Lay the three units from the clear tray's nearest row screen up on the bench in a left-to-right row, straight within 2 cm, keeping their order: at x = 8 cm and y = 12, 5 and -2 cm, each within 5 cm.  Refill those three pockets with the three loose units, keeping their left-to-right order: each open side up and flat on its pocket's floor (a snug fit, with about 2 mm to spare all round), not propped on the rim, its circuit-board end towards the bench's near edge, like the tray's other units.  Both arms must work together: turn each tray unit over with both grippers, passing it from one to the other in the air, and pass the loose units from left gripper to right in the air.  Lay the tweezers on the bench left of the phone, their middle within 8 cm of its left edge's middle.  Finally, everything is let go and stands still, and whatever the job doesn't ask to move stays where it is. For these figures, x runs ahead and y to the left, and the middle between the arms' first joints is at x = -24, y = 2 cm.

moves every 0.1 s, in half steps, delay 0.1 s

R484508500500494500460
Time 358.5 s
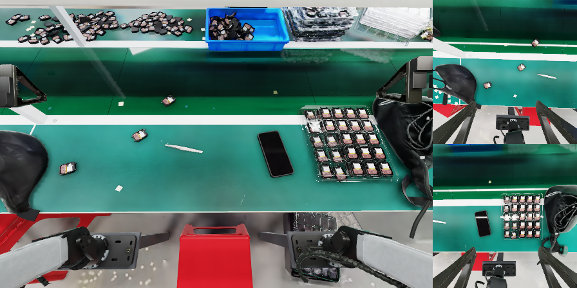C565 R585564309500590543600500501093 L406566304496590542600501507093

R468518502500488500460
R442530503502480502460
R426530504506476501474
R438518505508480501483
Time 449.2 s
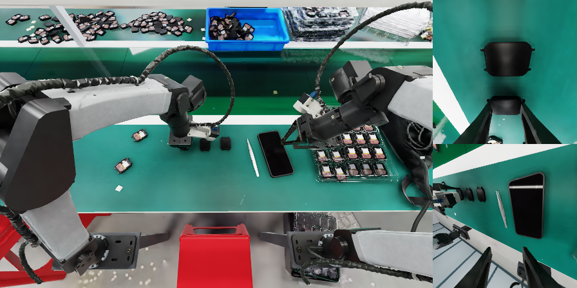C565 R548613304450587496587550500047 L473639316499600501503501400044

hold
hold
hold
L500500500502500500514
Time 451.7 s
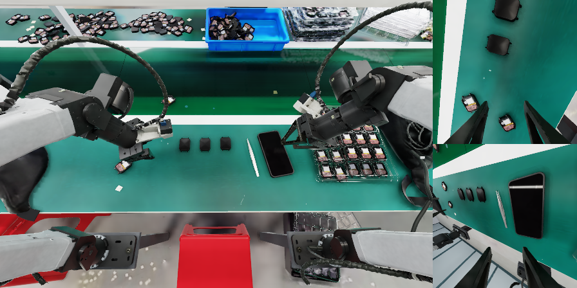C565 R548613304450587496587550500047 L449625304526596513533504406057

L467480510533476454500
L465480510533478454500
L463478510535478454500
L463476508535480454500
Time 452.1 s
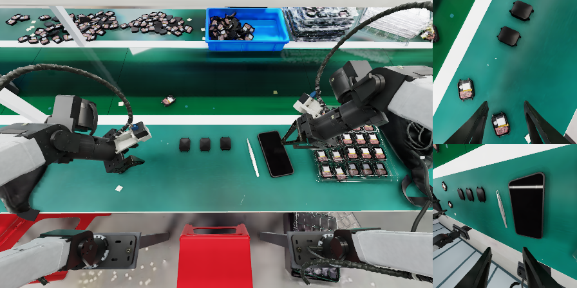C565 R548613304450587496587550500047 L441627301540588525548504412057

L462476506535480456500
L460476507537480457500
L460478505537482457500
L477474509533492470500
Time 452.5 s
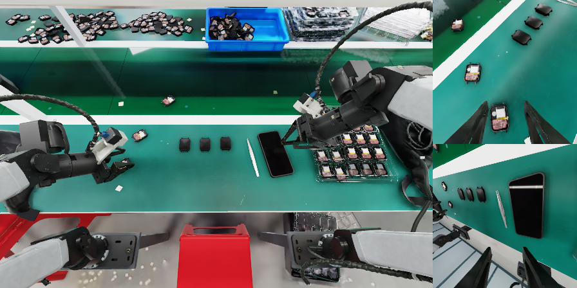C565 R548613304450587496587550500047 L432629299551575542564500423057

L481478510530496476500
L483484510528498479500
L476496503522494479500
L484492502520496486500
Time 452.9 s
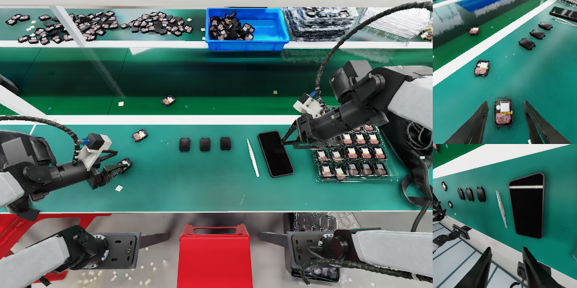C565 R548613304450587496587550500047 L426629298557562554572496430057

L491490505519502492500
L493492507518502496500
L493498507514502496500
L494500505512502497500
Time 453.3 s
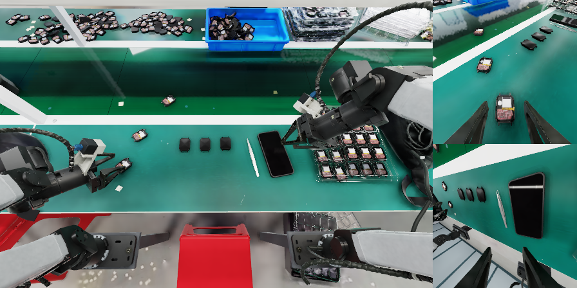C565 R548613304450587496587550500047 L424631297558557558573495432057

L493500505512502497500
L491500505512502497500
L493498505512502497500
L496492504510502499500
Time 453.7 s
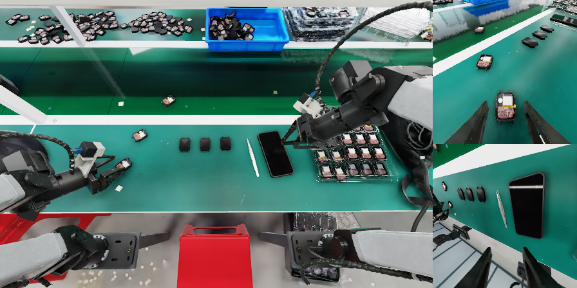C565 R548613304450587496587550500047 L423633296559556559573495432057

L499488506510502499500
L499486506510502499500
L499486506508502499500
L499486506508500499500
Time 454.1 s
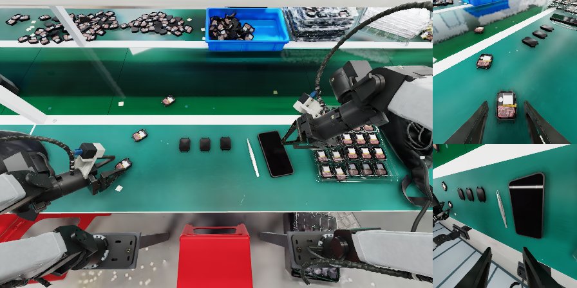C565 R548613304450587496587550500047 L423634296559555559573496432057

L499488506506500499500
L499490506
L498492504
L498496502
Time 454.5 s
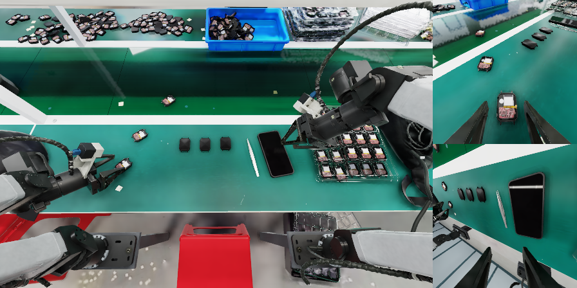C565 R548613304450587496587550500047 L423633297560553560573497431057

hold
hold
hold
L495510494
L495518489
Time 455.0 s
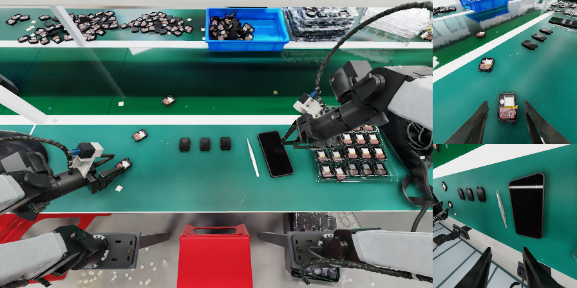C565 R548613304450587496587550500047 L423632297559553561573498431057

L494524485
L498526482498500498500
L503524488
L503524492
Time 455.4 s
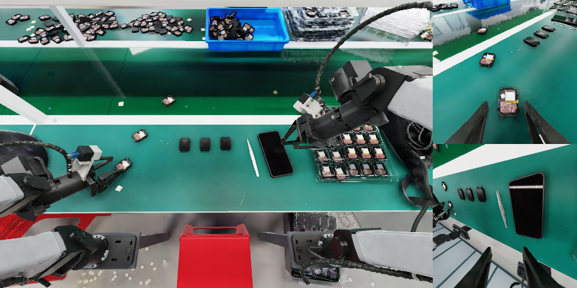C565 R548613304450587496587550500047 L421635296558553562574497433057

L506524495
L504520496
L504516498
L502514498
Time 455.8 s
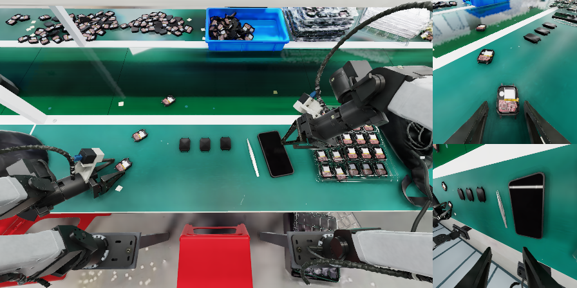C565 R548613304450587496587550500047 L421637295558553562574497433057

L504512496
L506510495
L506508495
L506508495
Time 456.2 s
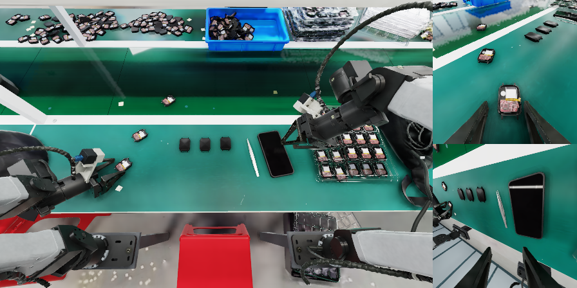C565 R548613304450587496587550500047 L421638296558552562574499433057

L507508493
L505506493
L504504496
hold
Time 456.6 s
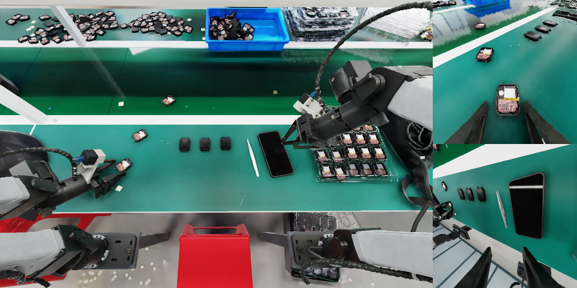C565 R548613304450587496587550500047 L422639295558552562574498432057

hold
hold
hold
R498500500500502498500 L500500500500500500470
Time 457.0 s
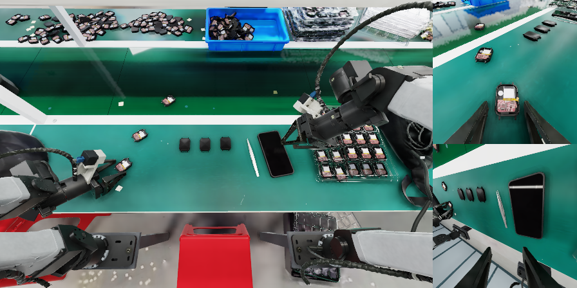C565 R548613304450587496587550500047 L422639295559552562573498432057

R494500501498506496500 L502500500500500500470
R490498501497510492500 L502500500500500500460
R486498504497512490500 L500500500500500500464
R483494508498516486500 L500496500500500500464
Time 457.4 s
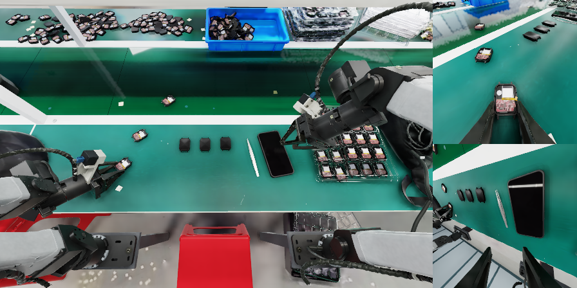C565 R547613304451587496587549496047 L422639295559552562573498432036

R483492512498520484500 L500490500500500500464
R482490516500524482500 L500480500
R482488520502526482500 L500468500
R484486522502526482500 L496456502
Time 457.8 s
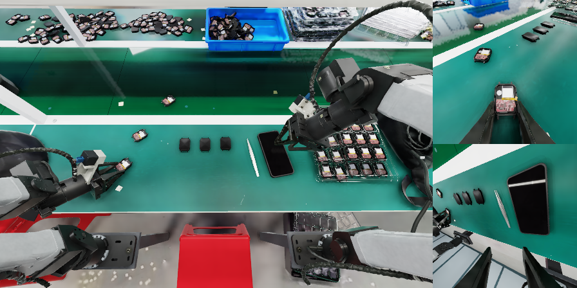C565 R544613304457590495590543487047 L422638294559552561573497432036

R484486522502526482500 L496448504
R484486522502526482500 L511436507
R484490520500526482500 L527426505500500502490
R486494518498526484500 L553432502497504506490
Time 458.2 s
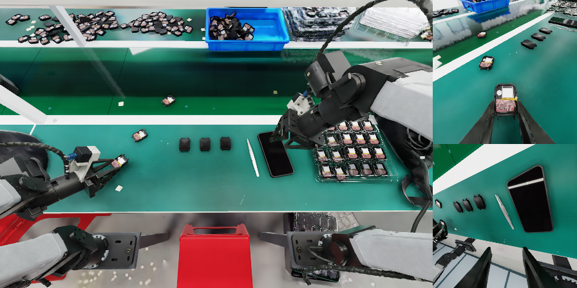C565 R540611305463593499591536478047 L423630295559552563573500432036

R490496517498524484500 L566446500491502509490
R492502515496522484500 L572462498485500512490
R491504513496518484500 L572486496482494514490
R491504511496518484500 L568502500484490518490
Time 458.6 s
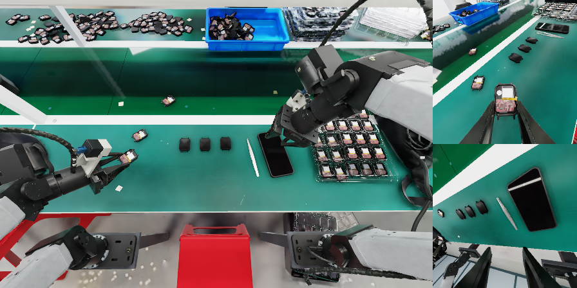C565 R538610307468595501590530468047 L436619294561554558565506425036

R491502511496518484500 L565512505486488522490
R495502511496514486500 L534508516492482519490
R495504511496514486500 L529498527504478518490
R495504509496514486500 L538492532514476515490
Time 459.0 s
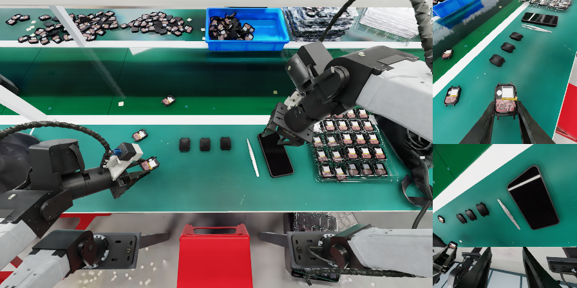C565 R536609307472596501589526462047 L450622290559565548560504420036

R493504509496514486500 L562486529522482514490
R495502509499512488500 L540482536521478508490
R495502511499512488500 L539476546526474501490
R493504509498514486500 L548472549530472495490
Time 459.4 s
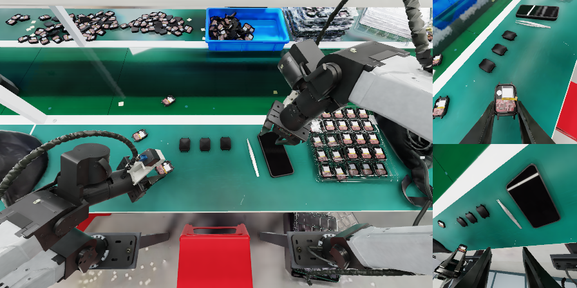C565 R535609308475597501587523457047 L460624288556568547557510418036

R491504511498514484500 L573472538531478490490
R495504509498512486500 L553466542529478489490
R495504509498512486500 L556456548534474478490
R495504509496514486500 L566446551537474470490
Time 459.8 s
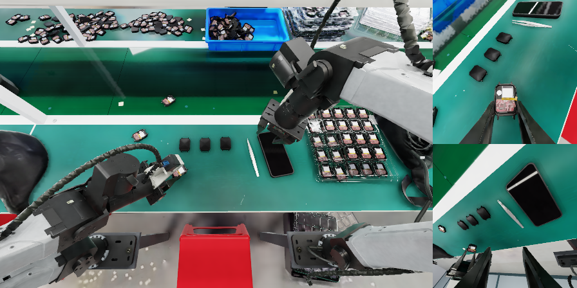C565 R533609308479598501586519452047 L470627287553568550557515419036

R491502509496514484500 L587450540538478463490
R495504509498512486500 L567446541534480466490
R495504507498514484500 L570434544533478456490
R493504505498516484500 L577426543532478446490
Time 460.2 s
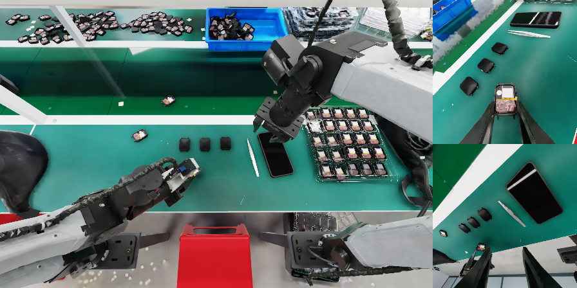C565 R531608309483599500583515446047 L481629289555560558561518423036

R491504507498514484500 L581434535528482446490
R487506508496516482500 L588430534525484441490
R487508508496518480500 L595416541526484433490
R489508505496516482500 L591410542525484435490
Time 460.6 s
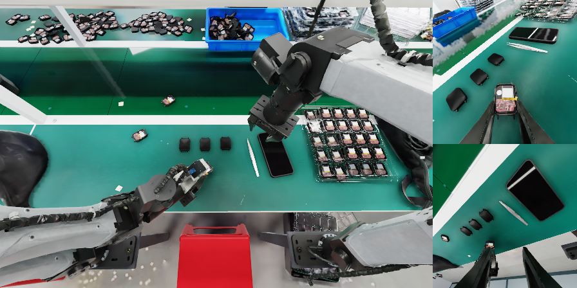C565 R529607309486599500580511442047 L489631289559552562565515425036

R488512501496516482500 L592406548523486439490
R488512499496516482500 L585402553522486443490
R486512500498516482500 L576416552519486452490
R490512501498512484500 L557432540516488462490
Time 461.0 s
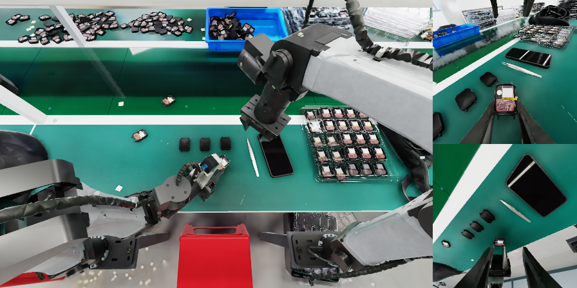C565 R524608310491600498576505435047 L504627294567535566569505428036

R490514497500510486500 L544442533513490470490
R488516497500510486500 L534446532511490477490
R486516498501508488500 L532450533510490479490
R488516499501506488500 L528456531508490481490
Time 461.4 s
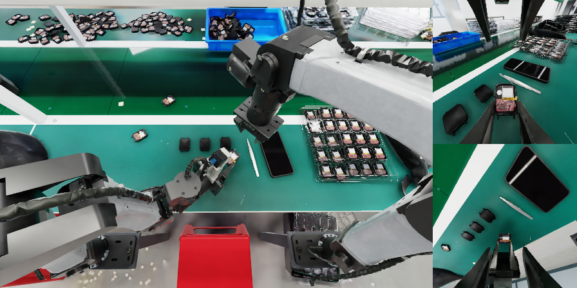C565 R521609308494600497573502432047 L510624297569529567570502428036

R492514501501506490500 L521464528506492485490
R492514501501504490500 L515468522507492487490
R492516501501502490500 L508470517507492489490
R490518499501502490500 L504472518507492489490
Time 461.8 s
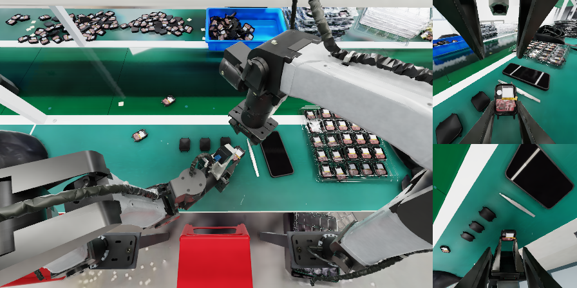C565 R519610307495600497572501430047 L513623299569526567570500428036

R494516501503502492500 L504472516507492489490
R496514502503500492500 L504472516507492489490
R501512506503500492500 L504472518507490489490
R503512506503500492500 L504472516505492489490
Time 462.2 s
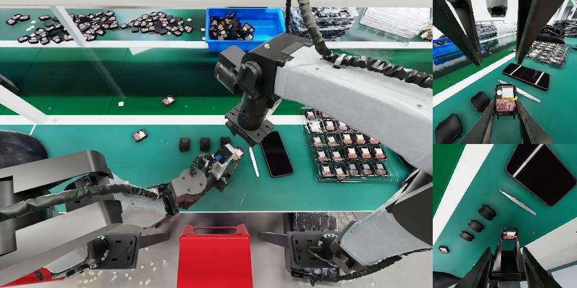C565 R518611307496600496571500430047 L513623299569526567570501428036

R505512506503500492500 L503474512505494489490
R505512506503500492500 L501482506503496494490
R503510506503500492500 L500490502
R502508504 L500494500
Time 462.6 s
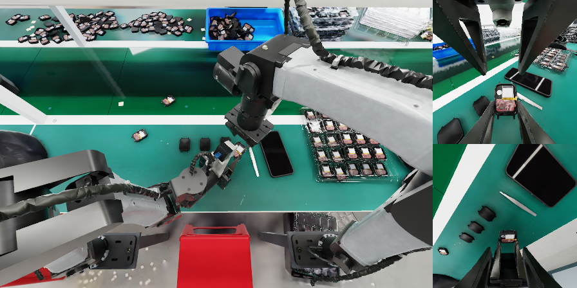C565 R518611307497600497571500430047 L514620301568522570572500430036

R500502504
R500498502
hold
hold
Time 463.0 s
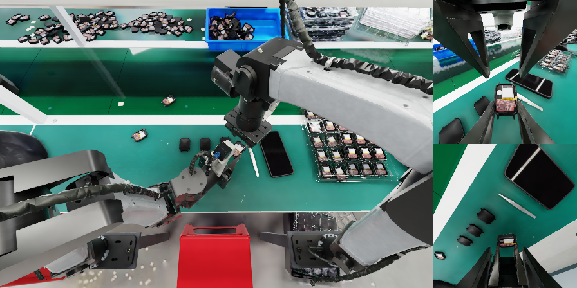C565 R518613307500600498571498430047 L514620301567521571573499431036

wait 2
R496510496498498504500
R495522493496498504500
R495530489494496505500
R496532484493496505500
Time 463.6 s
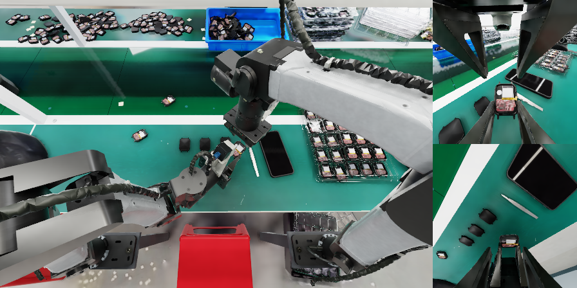C565 R518614308499600499571499430047 L514620301567521571573499431036

R494528485494496505500
R492526485494496505500
R492526485496496502500
R492524485
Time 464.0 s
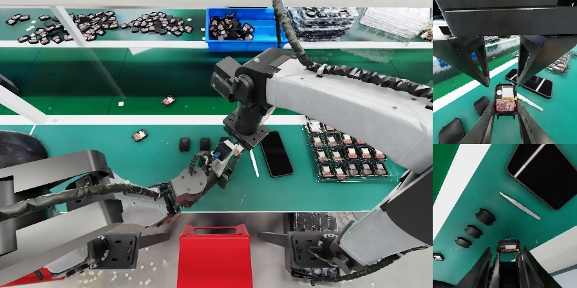C565 R517617307498600498571500430047 L514620301567521571573499431036

R494524485
R496522484
R500518486
R501514488
